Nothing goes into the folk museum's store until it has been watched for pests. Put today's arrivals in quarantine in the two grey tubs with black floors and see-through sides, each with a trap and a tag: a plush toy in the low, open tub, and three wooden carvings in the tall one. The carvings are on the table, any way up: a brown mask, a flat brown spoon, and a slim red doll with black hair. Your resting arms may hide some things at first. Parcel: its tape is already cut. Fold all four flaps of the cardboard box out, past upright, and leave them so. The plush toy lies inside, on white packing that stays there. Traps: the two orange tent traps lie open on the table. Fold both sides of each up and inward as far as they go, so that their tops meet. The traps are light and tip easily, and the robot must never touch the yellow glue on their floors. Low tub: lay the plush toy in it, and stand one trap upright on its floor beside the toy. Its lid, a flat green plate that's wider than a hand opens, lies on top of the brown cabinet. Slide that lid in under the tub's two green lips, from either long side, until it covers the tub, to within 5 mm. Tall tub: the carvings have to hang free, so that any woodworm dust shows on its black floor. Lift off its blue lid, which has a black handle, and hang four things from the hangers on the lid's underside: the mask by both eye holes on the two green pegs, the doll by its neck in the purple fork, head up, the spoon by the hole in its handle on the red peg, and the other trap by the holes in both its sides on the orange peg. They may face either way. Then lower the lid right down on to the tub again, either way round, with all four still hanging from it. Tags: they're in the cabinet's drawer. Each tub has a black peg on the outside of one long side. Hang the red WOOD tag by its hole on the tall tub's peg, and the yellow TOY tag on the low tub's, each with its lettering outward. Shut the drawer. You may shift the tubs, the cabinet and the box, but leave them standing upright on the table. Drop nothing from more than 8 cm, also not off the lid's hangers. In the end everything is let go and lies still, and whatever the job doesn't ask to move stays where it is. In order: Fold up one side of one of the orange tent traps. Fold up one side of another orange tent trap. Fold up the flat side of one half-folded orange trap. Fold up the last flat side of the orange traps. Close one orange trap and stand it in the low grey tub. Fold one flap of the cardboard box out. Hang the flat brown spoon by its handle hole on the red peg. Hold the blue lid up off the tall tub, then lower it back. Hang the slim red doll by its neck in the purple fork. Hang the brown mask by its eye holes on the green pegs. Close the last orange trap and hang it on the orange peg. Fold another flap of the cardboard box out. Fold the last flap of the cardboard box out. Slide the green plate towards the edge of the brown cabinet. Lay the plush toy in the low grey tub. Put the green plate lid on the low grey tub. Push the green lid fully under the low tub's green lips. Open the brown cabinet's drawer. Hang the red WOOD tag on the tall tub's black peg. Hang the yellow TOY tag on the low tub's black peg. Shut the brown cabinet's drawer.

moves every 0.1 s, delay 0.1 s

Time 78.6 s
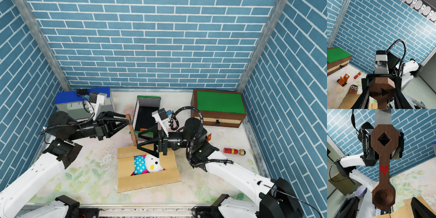C549 R481635330400496493492553584073 L476618340597485517507447416034

R490501500
R493501500
R496500500
R497500499
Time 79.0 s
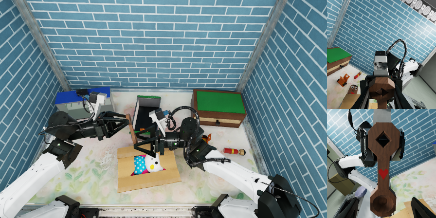C549 R479635330400496493493553584073 L476618340597485517507447416034

R497500498
R498501498
R498501498
hold
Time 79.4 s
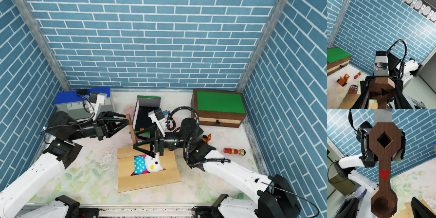C549 R478635330400496493492553584073 L476618340597485517507447416034

hold
hold
hold
hold
R500500500500500500460
